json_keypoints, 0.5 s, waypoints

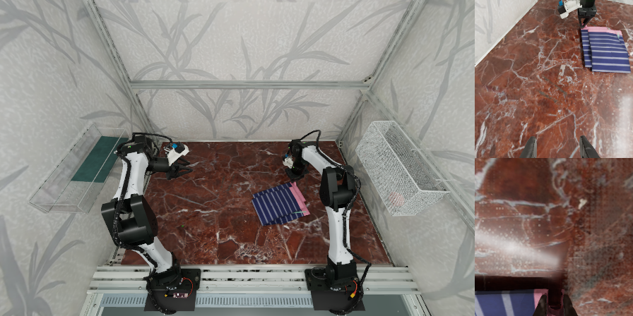R 439 -230 23, -3 -1 -100, 37 -93 -1, 12. L 370 263 240, 32 -77 -55, -92 -40 2, 35. Camera -114 49 887, 63 1 -77, 1 -100 -1
{"right": {"points": [442.4, -229.5, 143.1, 433.2, -215.5, 23.2, 445.0, -244.8, 23.1]}, "left": {"points": [331.3, 355.1, 306.1, 344.7, 251.7, 240.5, 395.5, 273.9, 239.3]}}

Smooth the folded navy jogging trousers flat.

{"right": {"points": [425.5, -233.9, 167.7, 419.1, -224.5, 47.9, 425.5, -243.5, 47.7]}, "left": {"points": [331.3, 355.1, 306.1, 344.3, 251.5, 240.5, 395.8, 273.9, 239.4]}}
